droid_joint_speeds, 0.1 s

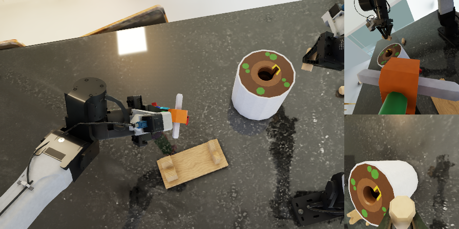R joints -18 88 76 -62 -26 5, 332 -375 188, 37 35 -86, -23 -86 -45, 23. L joints -38 85 62 -6 46 50, 250 -4 262, 3 -94 -33, -88 13 -46, 13. Camera 5 8 844, 39 -2 -92, -24 -97 -8

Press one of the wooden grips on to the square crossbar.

[0.60, 0.05, 0.11, 0.42, -0.31, 0.51, 1.00, 0.00, 0.00, 0.00, 0.00, 0.00, 0.00, 1.00]
